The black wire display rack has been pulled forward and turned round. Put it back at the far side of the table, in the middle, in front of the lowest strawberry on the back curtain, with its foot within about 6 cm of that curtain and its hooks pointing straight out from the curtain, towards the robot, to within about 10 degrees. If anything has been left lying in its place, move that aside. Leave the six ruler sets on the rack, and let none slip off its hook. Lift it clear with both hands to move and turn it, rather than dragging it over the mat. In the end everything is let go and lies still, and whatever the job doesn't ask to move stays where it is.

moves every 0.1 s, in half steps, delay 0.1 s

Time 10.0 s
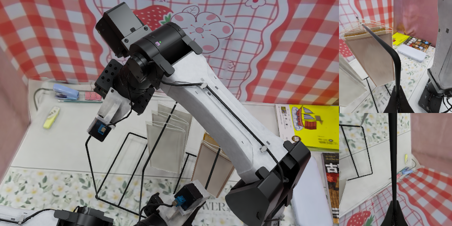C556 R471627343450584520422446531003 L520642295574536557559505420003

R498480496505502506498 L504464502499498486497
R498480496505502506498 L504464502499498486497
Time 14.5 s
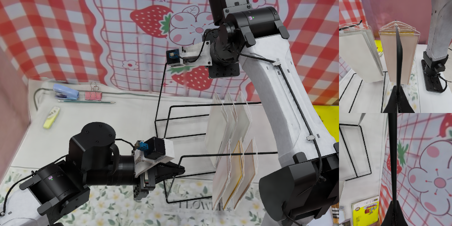C556 R529630375491584553491446584003 L511641311595529513512505401004

R528524498499516488498 L498530504494498501497
R528528498499516488498 L499534506494498501497
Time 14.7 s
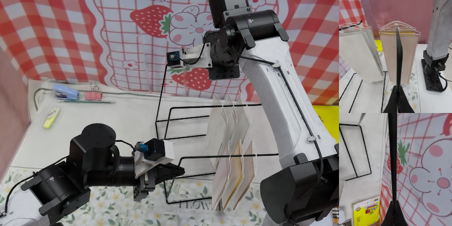C556 R529631375492584553492446584003 L511643311595529513512505401004

R526530498497516490498 L499534506492498503497
R524528498497514490498 L499534506492498503497
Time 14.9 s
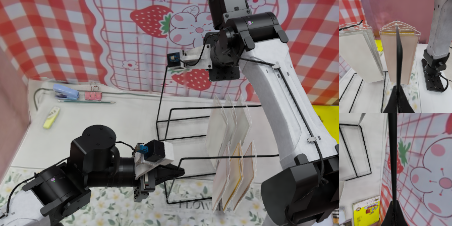C556 R529632375492584554492446584003 L511644311595529513512505401004

R524522498499514490498 L498528504492498503497
R524520498499514490498 L498526504492498503497
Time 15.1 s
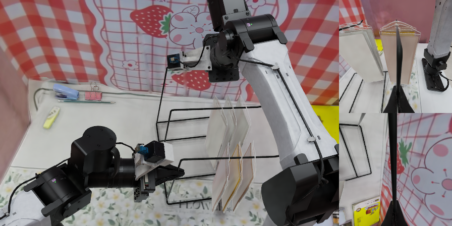C556 R529633375492584553492446584003 L511645311595529513512505401004

R524516498499514490534 L498522504492498503497
R524514498499514490534 L498520504492498501497
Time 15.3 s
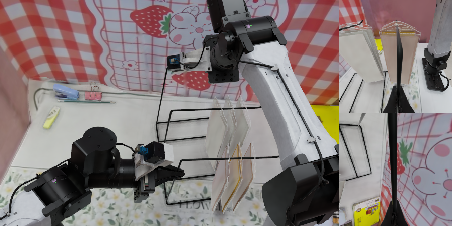C556 R530633375493584554493446584013 L511645311595529513513504401004

R524516496497512490523 L500520504494500501497
R520524496493508489500 L500520500
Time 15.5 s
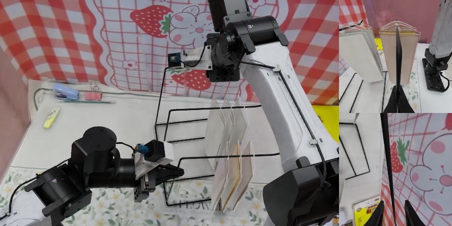C556 R530631375493583556495444583035 L511645312595529514513504401004

R518532496491508489500 L500518500
R518534498491506487500 L500518500
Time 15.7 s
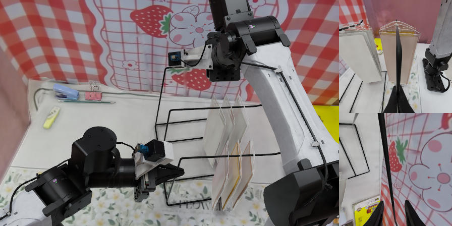C556 R530631375493582556496443582035 L511645312595529514513504401004

R514534499491504487500 L500516500
R510534499489502487500 L502514500494502503497
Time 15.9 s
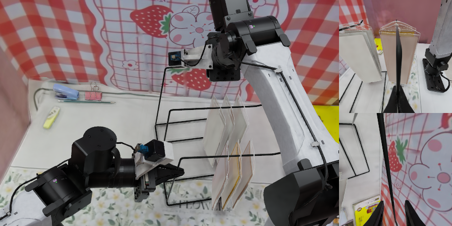C556 R530631375494582556496443582035 L511645312595529514514504401004

R510534499489502487500 L502514500
R510534497489502487500 L502514500
R512538497489502487500 L502514500
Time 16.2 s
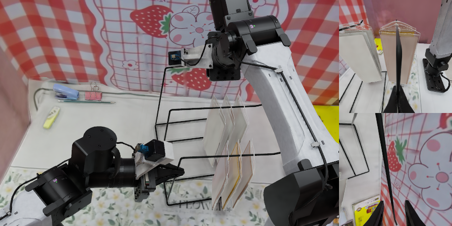C556 R530630375493582557496443582035 L511645312595529514514504401004

R512540497487502487500 L502514500
R512540497487502487500 L500512498
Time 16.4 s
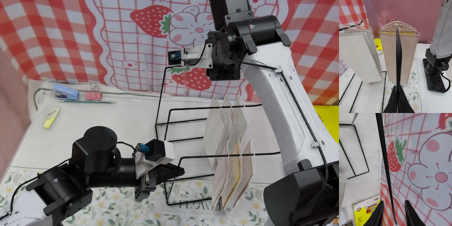C556 R530630375493582557496443582035 L511645312595529514514504401004

R512540497489504487500 L500512498
R514540497489504487500 L500512498
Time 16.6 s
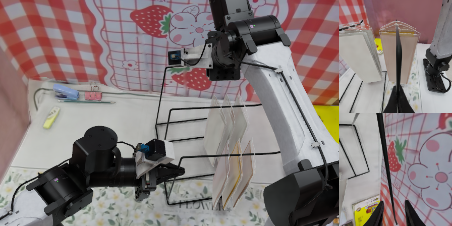C556 R530630375493582557496443582035 L511645312595529514514504401004

R514540497489504487500 L500512498
R512540497487502487500 L500512498
R512540497487504487500 L500512498
R514540497489504487500 L498512498
R514540497489504487500 L498512496
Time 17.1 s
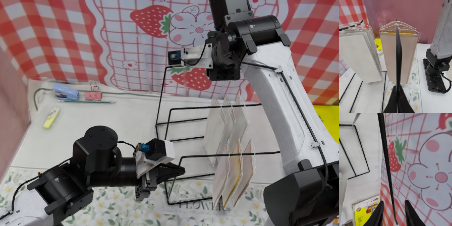C556 R530630375493582557496443582035 L511645312595529514514504401004

R514540497489504487500 L498512496
R500500500500500500500 L500500500500500500497
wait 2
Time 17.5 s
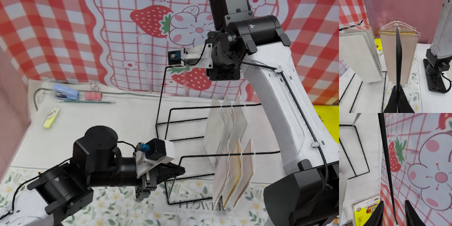C556 R530629375493582557496442582035 L511645312595529514514504401004

R504508500
R506516499495502494500
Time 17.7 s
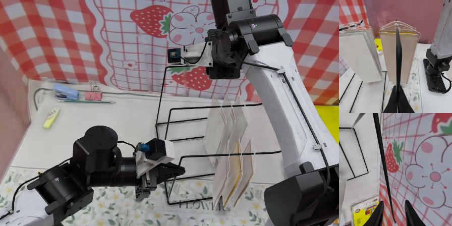C556 R530628375491581559497441581035 L511645312595529514514504401004

R506518501495502494500
R508518501495502494500
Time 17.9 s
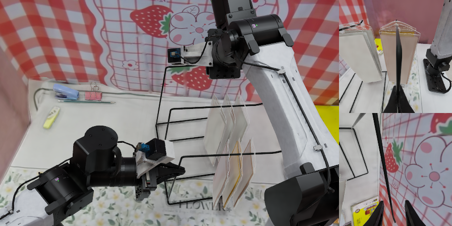C556 R530628375491580559497441581035 L511645312595529514514504401004

R510522501494500499500
R514524501492496501500
R518534502487486509500
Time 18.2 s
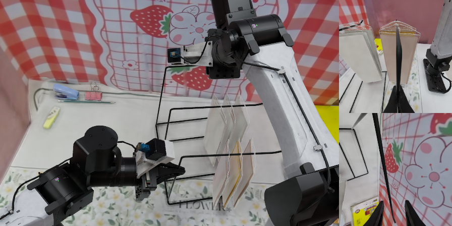C556 R529628375490580558497441581035 L511645312595529514514504401004

R526544502483480514500
R526540504482470520500
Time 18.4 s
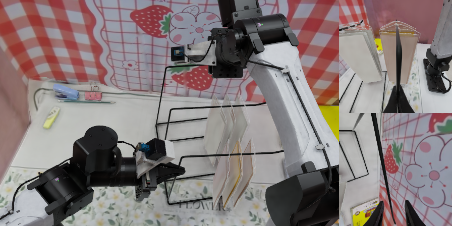C556 R532628376485580557499442581035 L511645312595529514514504401004

R520536502484462525500
R506536499483468518500
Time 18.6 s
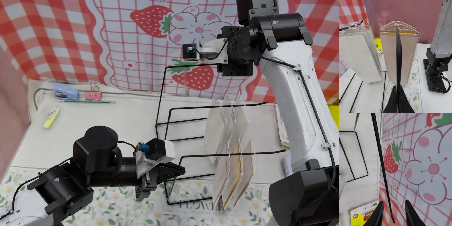C556 R535627376479580556498442581035 L511645312595529514514504401004

R500542498483468518500
R498546496481468518500
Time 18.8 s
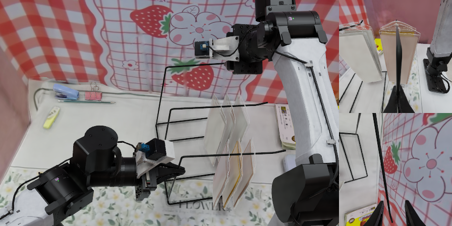C556 R537627377471578555497442581035 L511645312595529514514504401004

R502548496479468518500
R510550497479472518500
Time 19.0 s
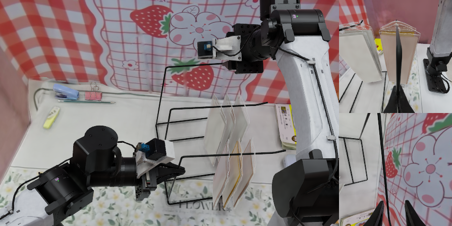C556 R537627377463577552494443582035 L511645312595529514514504401004

R505550493479472518500
R499548488481476514500
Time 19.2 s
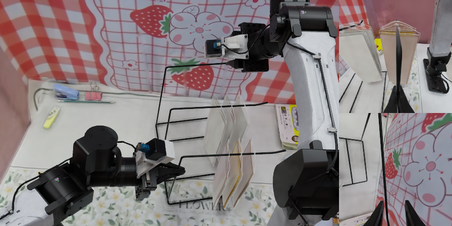C556 R539628378457576549493443582035 L511645312595529514514504401004

R499544488481480510500
R497542488483482508500
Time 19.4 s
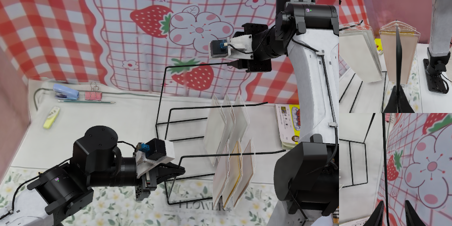C556 R539628378452575546491444582035 L511645312595529514514504401004

R499540490482488506500
R499544490482492504500
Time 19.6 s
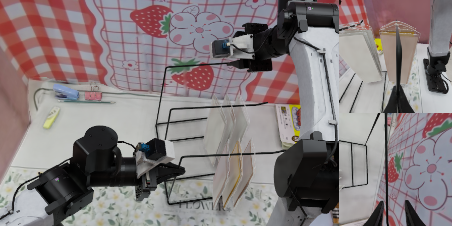C556 R539628378449574544489444582035 L511645312595529514514504401004

R497544490484494501500
R497544490484496499500
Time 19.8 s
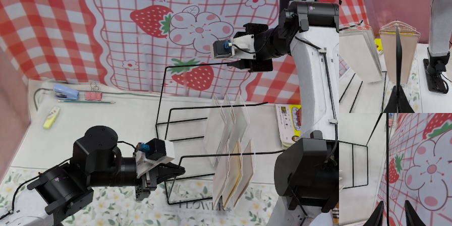C556 R539628378448574543489444582035 L511645312595529514514504401004

R497546492484496499500
R499546492484496499500
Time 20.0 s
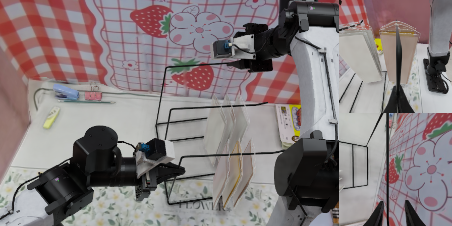C556 R539628378448574543489444582035 L511645312595529514514504401004

R499546492484496499500
R499546492484496499500
R499546492484496499500
R499546492484496499500
R499546492484496499500
R499544492484496499500
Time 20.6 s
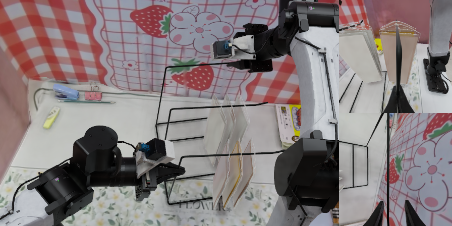C556 R539629377448574542488444582035 L511645312595529514514504401004

R499536494486498499500
R500520496492498499500
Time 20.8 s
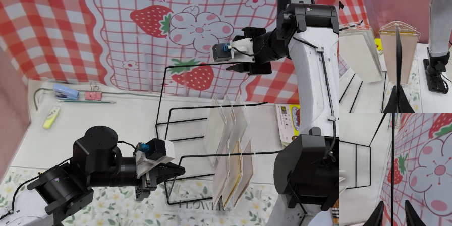C556 R539632377447575539487447584035 L511645312595529514514504401004

R500510496
R500508496
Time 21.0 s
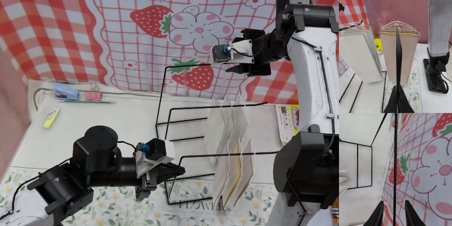C556 R539633377447576538487449585035 L511645312595529514514504401004

R500506496
R502506496
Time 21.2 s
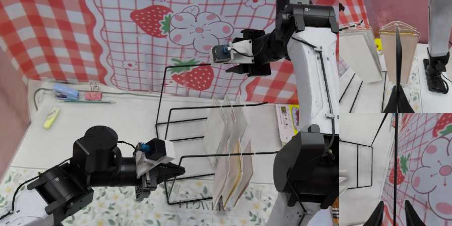C556 R539633377447576538487449585035 L511645312595529514514504401004

R502506498
R502506498
R502506498
R502506498
R500506498
R500506498
R500506498
R494512501496500502500
R486518501496500504500
R482520506497502506500
R481514508499502506500
